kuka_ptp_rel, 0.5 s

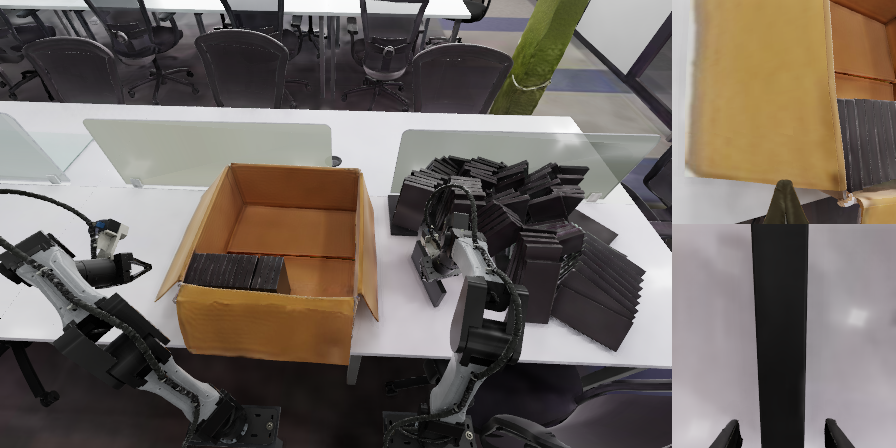R joints -10 108 78 -48 -7 -25, 391 -278 72, 23 7 -97, 27 -96 -1, 49. L joints 56 107 106 -88 43 50, 287 455 231, 57 -38 -73, -3 -90 43, 0. Camera -88 -11 890, 63 2 -78, 4 -100 1

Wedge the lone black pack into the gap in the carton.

R: PTP_REL {A1 -0.03, A2 0.00, A3 -0.19, A4 -0.02, A5 0.08, A6 0.17}
R: GRIP(44.8)
